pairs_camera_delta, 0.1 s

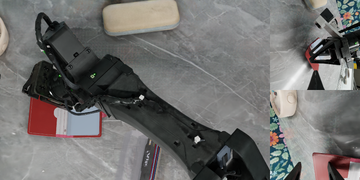R -201 5 746, -70 17 69, 70 34 63, 48. L -273 -24 690, 84 7 54, 53 13 -84, 0. Camera 752, 0 -35 -94

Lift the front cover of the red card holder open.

R: position x=-5 y=+3 z=+10 rotation rx=+0.7 ry=-0.8 rz=+0.2 grip=+1 | L: position x=+0 y=+0 z=+0 rotation rx=+0.0 ry=+0.1 rz=-0.1
